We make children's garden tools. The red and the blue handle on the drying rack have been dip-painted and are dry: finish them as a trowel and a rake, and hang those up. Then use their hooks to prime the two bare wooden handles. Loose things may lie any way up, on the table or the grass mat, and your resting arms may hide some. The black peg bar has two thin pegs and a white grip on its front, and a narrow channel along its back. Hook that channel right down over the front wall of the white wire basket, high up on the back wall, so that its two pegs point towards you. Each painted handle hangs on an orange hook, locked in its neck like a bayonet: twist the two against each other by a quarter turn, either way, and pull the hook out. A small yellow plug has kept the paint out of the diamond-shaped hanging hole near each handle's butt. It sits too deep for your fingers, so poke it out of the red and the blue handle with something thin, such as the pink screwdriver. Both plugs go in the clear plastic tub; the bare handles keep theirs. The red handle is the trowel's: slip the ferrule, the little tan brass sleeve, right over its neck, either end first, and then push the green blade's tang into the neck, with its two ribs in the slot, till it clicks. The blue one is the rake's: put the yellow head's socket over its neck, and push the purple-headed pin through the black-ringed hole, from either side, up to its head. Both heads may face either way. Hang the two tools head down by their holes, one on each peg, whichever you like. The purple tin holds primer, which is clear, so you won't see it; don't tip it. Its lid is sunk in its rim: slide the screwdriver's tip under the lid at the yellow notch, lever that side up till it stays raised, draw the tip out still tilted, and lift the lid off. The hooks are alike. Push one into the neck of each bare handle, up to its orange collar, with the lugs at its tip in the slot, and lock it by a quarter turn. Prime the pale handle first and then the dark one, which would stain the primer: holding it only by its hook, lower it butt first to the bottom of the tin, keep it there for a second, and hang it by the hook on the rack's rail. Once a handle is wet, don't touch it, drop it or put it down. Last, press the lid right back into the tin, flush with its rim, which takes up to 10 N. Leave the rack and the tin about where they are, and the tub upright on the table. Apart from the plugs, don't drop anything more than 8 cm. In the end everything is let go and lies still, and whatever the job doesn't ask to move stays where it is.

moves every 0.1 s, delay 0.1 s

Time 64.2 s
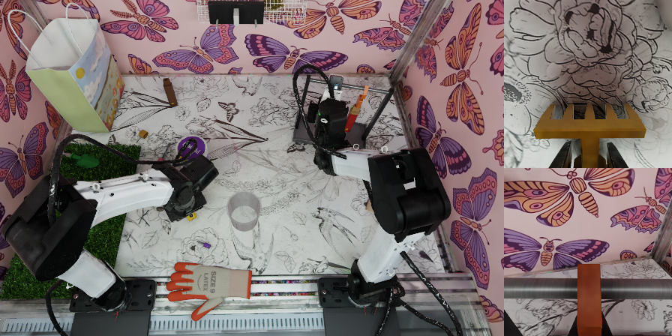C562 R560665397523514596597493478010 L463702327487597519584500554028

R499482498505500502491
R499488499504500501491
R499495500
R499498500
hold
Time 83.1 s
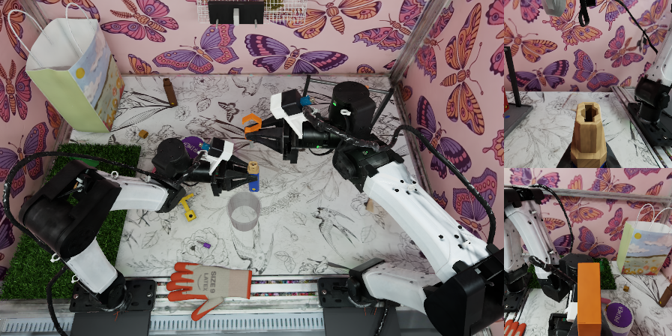C562 R504624335401509510509491599010 L503660328600496494494492401020

R501520497489500495500 L500501502
R501509497494500497500 L500503502
R501504498497500499500 L500504502
L499504501
L499503501
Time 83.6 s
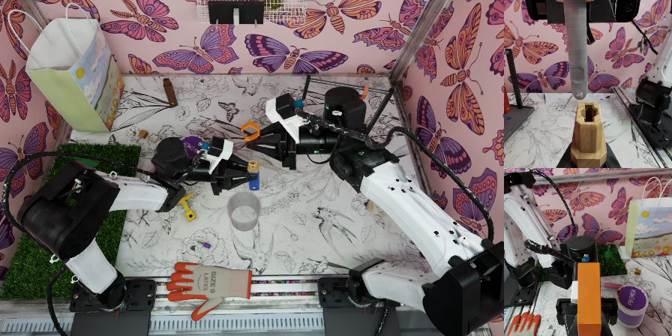C562 R505629335401514509510502600010 L503659328600496494494492401020

L500502500
R500498499
R500498499
R500498499
R500497500
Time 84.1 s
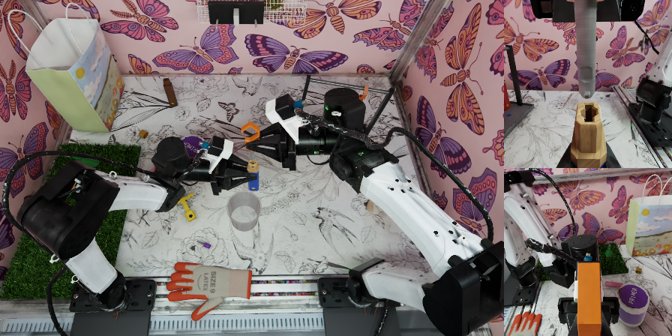C562 R505630334401514509510502600010 L503660328600497495494491401020

R500497500
R500497500
R500497500
R500497500
R500498499
R500498499
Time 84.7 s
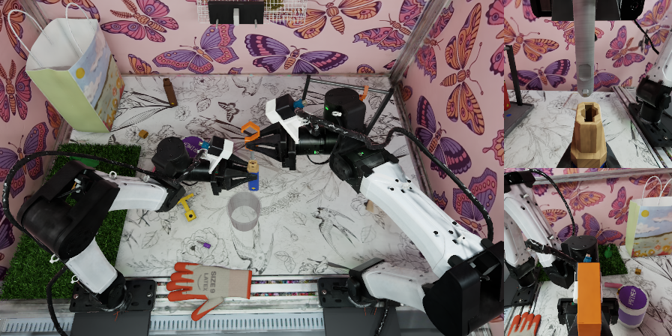C562 R504629335401513509510501600010 L503660328600497495494491401020

R502499506501503500490
R504500512502506499491
R507502521502511499491
R509503527503515499491
R513505535503520499491
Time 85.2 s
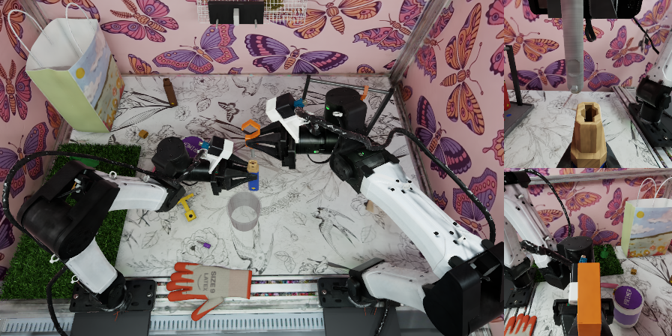C562 R505629337402513515515499599010 L503660328600497495494491401020

R517508540503524499491
R520509544503527499491
R523510547503528499491
R525509547503529499491
R527509548503530500491
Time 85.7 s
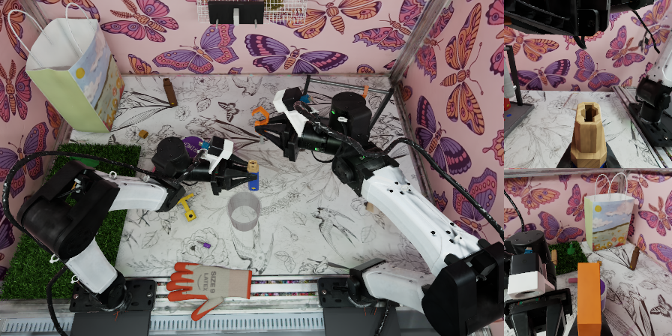C562 R512633349411515542542496590010 L503660328600497495494491401020

R527512547503530500491
R528514547502531500491
R530515547502531501491
R531516546502531501491
R532516544502531501491
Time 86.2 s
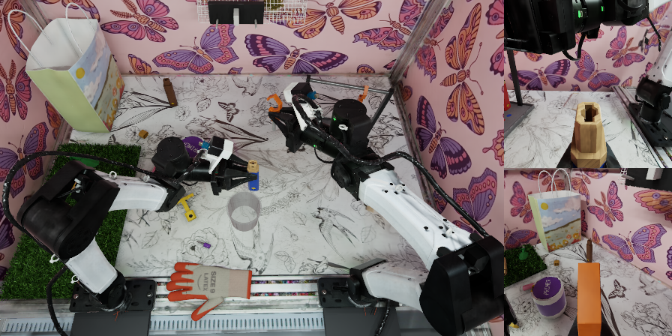C562 R520639362429515569569494572010 L503660328600497495494491401020

R533515543503531502491
R534515541503531502491
R535515539503531502491
R536514537504531503491
R538513535504531503491
